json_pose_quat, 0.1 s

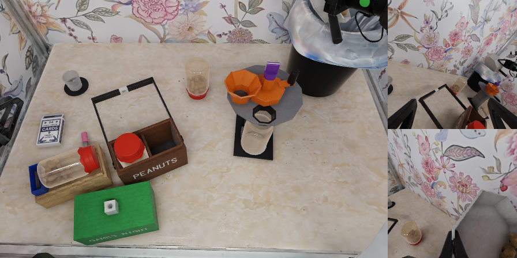R 562 -234 376, 79 58 -21, 59 -81 -1, 3. L 323 392 261, 86 -51 7, -46 -70 55, 92. Camera 3 -1 710, 51 3 -86, 3 -100 -2
{"right": {"position": [0.562, -0.234, 0.376], "rotation": [0.199, -0.741, -0.238, -0.595], "gripper": 0.003}, "left": {"position": [0.323, 0.392, 0.261], "rotation": [0.387, 0.682, 0.017, 0.621], "gripper": 0.092}}

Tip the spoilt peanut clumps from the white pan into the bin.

{"right": {"position": [0.567, -0.246, 0.424], "rotation": [0.231, -0.675, -0.196, -0.673], "gripper": 0.000}, "left": {"gripper": 0.091}}
